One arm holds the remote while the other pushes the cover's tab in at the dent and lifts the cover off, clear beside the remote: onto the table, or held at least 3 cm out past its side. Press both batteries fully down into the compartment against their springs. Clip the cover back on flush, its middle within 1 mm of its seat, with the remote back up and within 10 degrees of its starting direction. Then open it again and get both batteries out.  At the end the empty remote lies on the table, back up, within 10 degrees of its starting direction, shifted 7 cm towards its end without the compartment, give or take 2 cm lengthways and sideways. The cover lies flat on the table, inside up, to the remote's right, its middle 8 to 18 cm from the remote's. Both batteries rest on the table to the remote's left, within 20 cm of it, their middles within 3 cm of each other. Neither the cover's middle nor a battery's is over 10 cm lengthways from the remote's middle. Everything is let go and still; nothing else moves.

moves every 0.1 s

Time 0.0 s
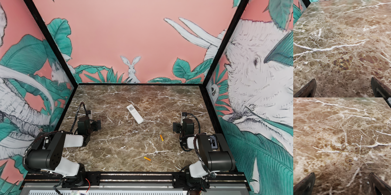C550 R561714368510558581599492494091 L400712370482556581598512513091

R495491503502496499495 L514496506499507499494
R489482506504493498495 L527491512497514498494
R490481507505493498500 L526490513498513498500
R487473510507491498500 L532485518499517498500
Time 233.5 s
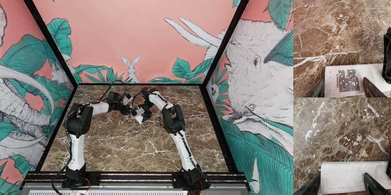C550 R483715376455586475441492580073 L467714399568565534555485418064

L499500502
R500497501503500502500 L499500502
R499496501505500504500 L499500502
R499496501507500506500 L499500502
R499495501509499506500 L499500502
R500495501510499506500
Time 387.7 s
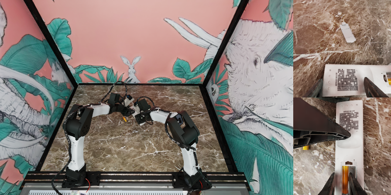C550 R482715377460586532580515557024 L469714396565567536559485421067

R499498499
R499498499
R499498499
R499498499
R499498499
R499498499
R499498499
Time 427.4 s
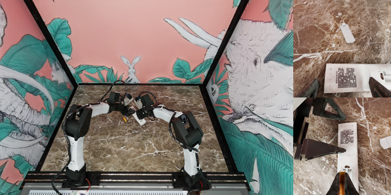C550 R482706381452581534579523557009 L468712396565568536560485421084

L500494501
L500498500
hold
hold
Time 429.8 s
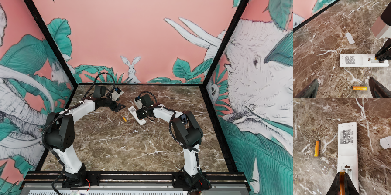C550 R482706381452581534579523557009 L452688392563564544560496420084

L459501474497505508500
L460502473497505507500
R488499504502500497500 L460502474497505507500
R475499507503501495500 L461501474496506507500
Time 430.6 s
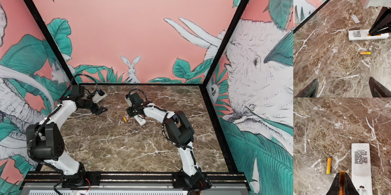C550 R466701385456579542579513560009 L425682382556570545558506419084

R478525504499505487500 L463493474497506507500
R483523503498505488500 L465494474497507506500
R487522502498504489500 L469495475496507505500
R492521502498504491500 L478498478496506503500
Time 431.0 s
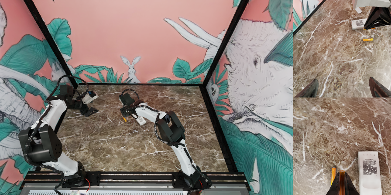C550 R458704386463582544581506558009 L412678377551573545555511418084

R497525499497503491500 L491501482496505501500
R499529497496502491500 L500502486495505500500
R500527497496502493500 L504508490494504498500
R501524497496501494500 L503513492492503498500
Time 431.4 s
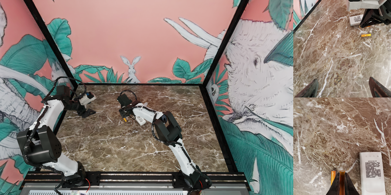C550 R457707387467584544582502557009 L410678375551575543553512416084

R502520496496501495500 L503517493491502497500
R502517496497501495500 L503519493490502497500
R502518497497501496500 L503522494489501496500
R502518497497501496500 L503524494489501496500
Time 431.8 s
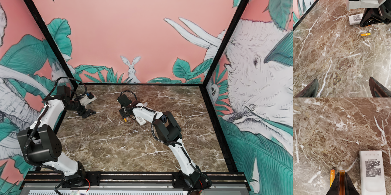C550 R458708386468584544583502556009 L410680375551575541553510416084

R501519496497501496500 L503524493489501496500
R502519496497501496500 L503523493489501496500
R502519496497500496500 L503521492490501496500
R501519496497500496500 L503520492490501497500
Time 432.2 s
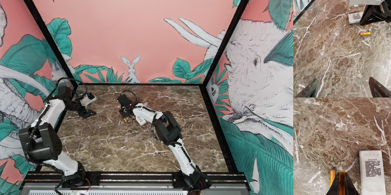C550 R458708386468584544583502556009 L410681375552576540553508415084

R502519496497500496500 L503518492491501497500
R502519496497500496500 L503517492491501497500
R502519495496500496500 L503517492491501497500
R502519495496500496500 L503517492491501497500
R502519496497500496500 L503517492491501497500
R501519495497500496500 L503517492491501497500
R501519496497500496500 L503515493492501497500
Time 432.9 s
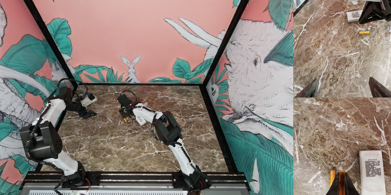C550 R458708386468584544583502556009 L410684374553577536553504415084

R502519496497500496500 L502509494495501498500
R502519496497500496500 L502503496
R502519496497500496500 L502501497
R502519496497500496500 L501501497
R502519496497500496500 L501501497
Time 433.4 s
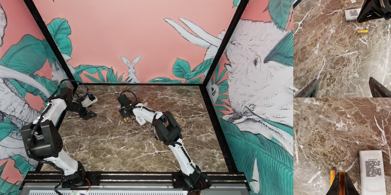C550 R458709386469585543583502556009 L411685374554577534552502415084

R501518496497500496500 L501501497
R501514496497500497500 L501501497
R500506497 L501501497
L501501498
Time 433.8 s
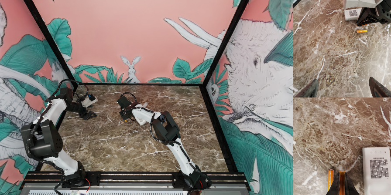C550 R459713385471587541583501556009 L411686373554577534552501415084

R499497500
R499497500
R499497500
R499497500
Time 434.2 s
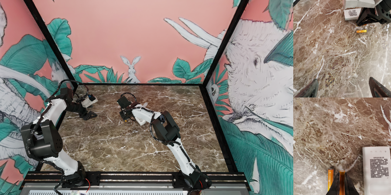C550 R459713385472587541583501556009 L411686373554577533552501414084

R498497501
R498497501
R498497501
R498498501
R499498501
R497497500500499502500
R495497500500498503500
R495500500499498502500
R496503499
R496503500
R497506500
R497508499499499501500
R497508499
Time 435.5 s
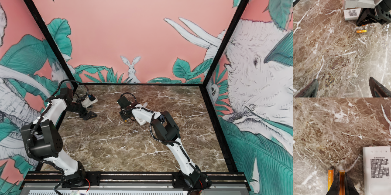C550 R459714385472587540583501556009 L411686373554577533552500414084

R497510499498499500500
R497511499
R497509499
R497505499
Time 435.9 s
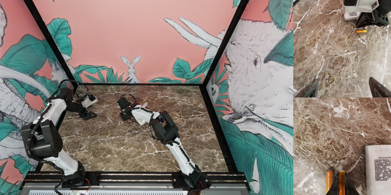C550 R459717385473588539583500556009 L411686373554577533552500414084

R497501500
R497500500
R496500500
R496501500
R497501500
R497501500
R497500500
R497501500
R497500500
R497501500
R497501500
R496500500
R497499501500499501514
R498498501500499501506
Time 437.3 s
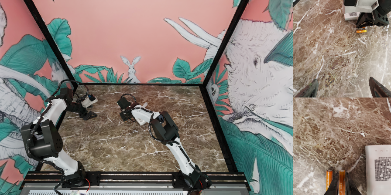C550 R459717385473588539583500556016 L411686373554577533552500414084

R498498501
R498499501500499501495
R498499500
R498499500
R498499500
R498499500
R498499500
R498499500
R498499501
R499499501
R499499501
R499499501
R499499501
R498483503502500503500
R497468505504500504500
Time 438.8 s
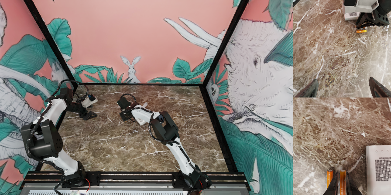C550 R459717385473588539582501557014 L411686373554577533552500414084

R496453506506500506500
R496440507508500507500
R506443503508500506500
R515451500508499506500
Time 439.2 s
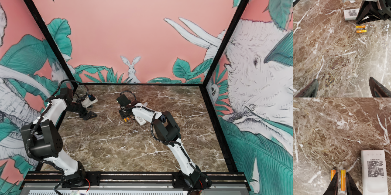C550 R458707386469585543582502557014 L411686373554577533552500414084

R530462499509499506500
R540473500510499506500
R538477506511499507500
R536475510514499509500
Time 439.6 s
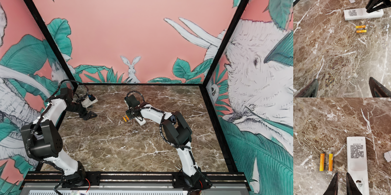C550 R471704383467583546582501557014 L411686373554577533552500414084

R530473510516498510500
R521474507514497509500
R510483508510497507500
R502491508507498505500
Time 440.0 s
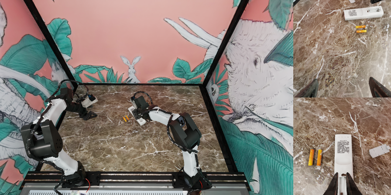C550 R479702384463577552581500558014 L411686373554577533552500414084

R501501504504498502500
R503506501502499501500
R503506501
R503504501
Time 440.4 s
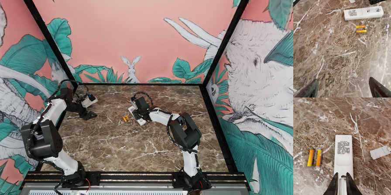C550 R478703384462576552581500559014 L411686373554577533552500414084

R502503501
R503505501500500500500
R503509501
R503512500498500499500
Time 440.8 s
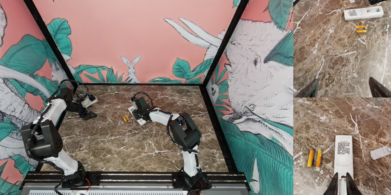C550 R478704384462576552581500559014 L411686373554577533552500414084

R504515500
R504515500498500498500
R504513500
R504509500
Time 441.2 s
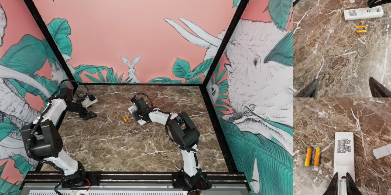C550 R478707384463578551580500560014 L411686373554577533552500414084

R503507501
R503505501
R503505501
R503505501
R503505501
R503505501
R503505501
R503505501
R503505500
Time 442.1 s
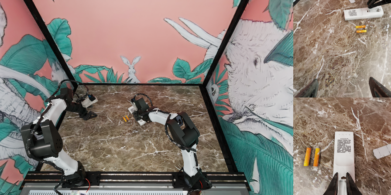C550 R479708384463578551580500560014 L411686373554577533552500414084

R503504500
R502502500
hold
hold
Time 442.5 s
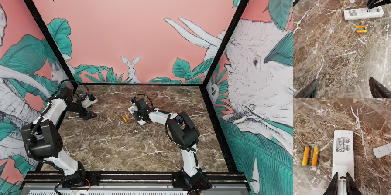C550 R479708384463578551580500559014 L411686373554577533552500414084

R501500500499500500540
R500500500499500500540
R500500500500500500537
R500500500500500500516
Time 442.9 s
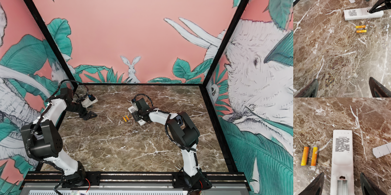C550 R479708384463578551581500559065 L411686373554577533552500414084

R499499500500500500509
R500500499
R500500499
R500500499
R500498501
R500496503502500500500
R500502502501500499500
R501508501499500498500
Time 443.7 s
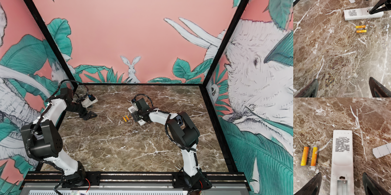C550 R479709384463578551580499560070 L411686373554577533552500414084

R501513500498501497500
R502515499498501497500
R501512500498501498500
R500505500
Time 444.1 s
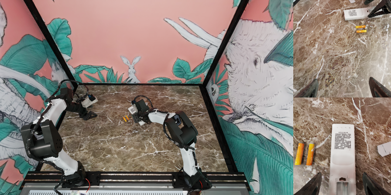C550 R480713384465580549580499560070 L411686373554577533552500414084

R500505500
R501506500499500499500
R501508500
R502510499498501498500
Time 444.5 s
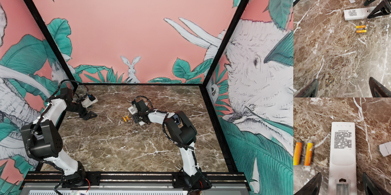C550 R480715384465580548580499560070 L411686373554577533552500414084

R502507499
R501504500
hold
hold
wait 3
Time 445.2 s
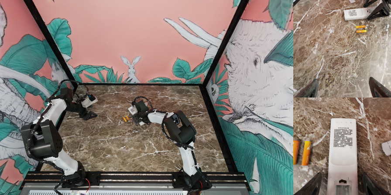C550 R480717384466581547580499560070 L411686373554577533552500414084

hold
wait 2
R500497502501500500495
R499496502501499501495
R499496502501499501490
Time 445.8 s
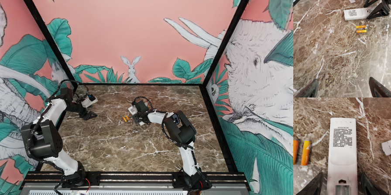C550 R480717384466581547580499560064 L411686373554577533552500414084

R499496502501499501490
R499496502501499501490
R499496502501499501490
R499496502501499501490
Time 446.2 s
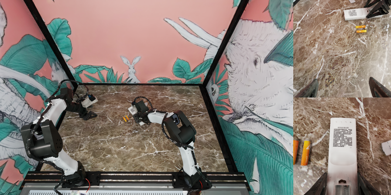C550 R480717384466581547580499560049 L411686373554577533552500414084

R499496502501499501490
R499496502501499501490
R499496502501500501495
R498496501501500501495
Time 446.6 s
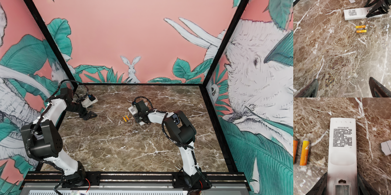C550 R480717384466581548580499559047 L411686373554577533552500414084

R498496501501500501495
R498497501501500501505
R498496501
R498496501
R494491508
R490486515502500502500
R484485521503501502500
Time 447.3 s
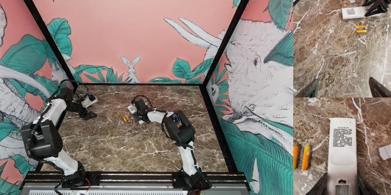C550 R478714387465580549580499559047 L411686373554577533552500414084

R483489522
R481495523
R481499523498502499500
R486500515
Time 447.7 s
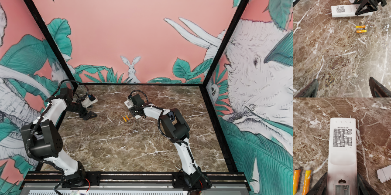C550 R472712396464579550581499559047 L411686373554577533552500414084

R489501512
R492502510498502499500
R491501511
R493503509
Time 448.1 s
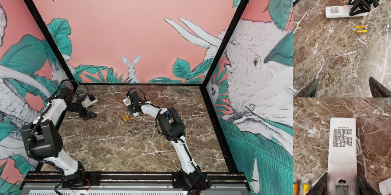C550 R469712400465579550581499559047 L411686373554577533552500414084

R494504507
R496503505
R496504504
R496504504500503500500
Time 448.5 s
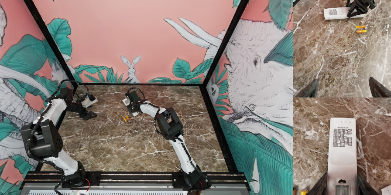C550 R468714402466580549581499558047 L411686373554577533552500414084

R495502505
R497503502
R499504498499502499500
R500504497
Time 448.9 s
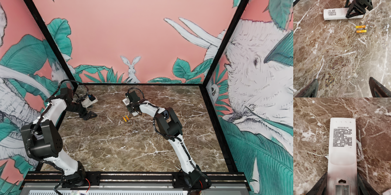C550 R467715403467580549582499557047 L411686373554577533552500414084

R500504497
R499503497
R499503497
R499503497
R499503497
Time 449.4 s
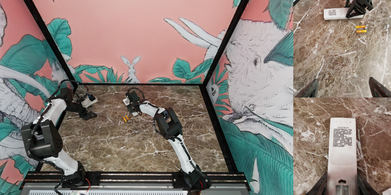C550 R468715403467580550583499556047 L411686373554577533552500414084

R499504497
R499503497
R500503498
R501503498
R501503498
R501503498
R501503498
R500503498
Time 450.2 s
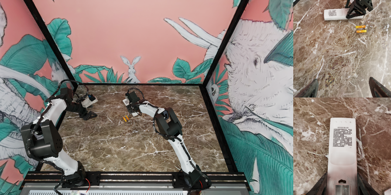C550 R467716402467581550583499556047 L411686373554577533552500414084

R500502499
hold
hold
R500500500500499500523
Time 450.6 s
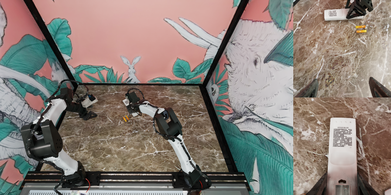C550 R467716402468581549583499556051 L411686373554577533552500414084

R499498501501500500523
R500499501500500500515
hold
hold
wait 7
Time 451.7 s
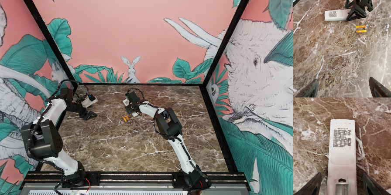C550 R467716402468581550583499556070 L411686373554577533552500414084

R498482502503500502500
R498465504505500504500
R497449505506500505500
R496432507508500506500
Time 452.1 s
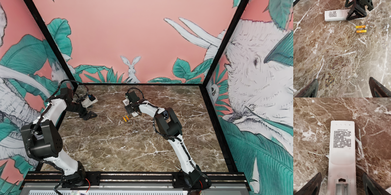C550 R467714403468580550583499556070 L411686373554577533552500414084

R499424503509500507500
R503424498508500506500
R515430484505500504500
R525438473502500501500
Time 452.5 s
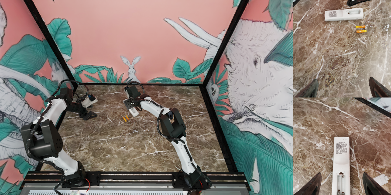C550 R468696402464576554583499556070 L411686373554577533552500414084

R534439464
R537437461
R527453472
R517471483
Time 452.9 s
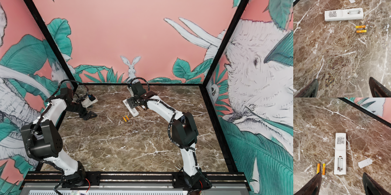C550 R475679392463575555583499556070 L411686373554577533552500414084

R509498492498499499500
R507516495496499497500
R506519496496499497500
R505521498496500497500
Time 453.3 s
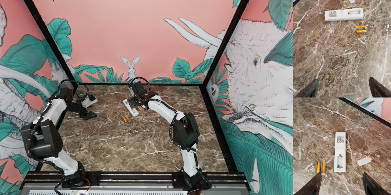C550 R476679392464576554583499556070 L411686373554577533552500414084

R504521499496500497500
R504520499496500497500
R504517499497499497500
R504515499497499497500
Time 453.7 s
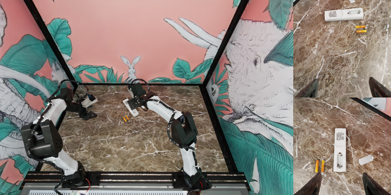C550 R476684392466578552583499556070 L411686373554577533552500414084

R504514499498499498500
R504511499
R504508499
R504507499
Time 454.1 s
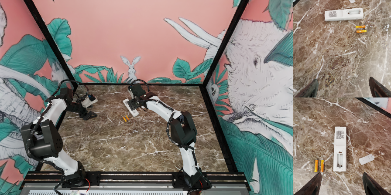C550 R476686391467579551583499556070 L411686373554577533552500414084

R504507499
R503504500
hold
hold
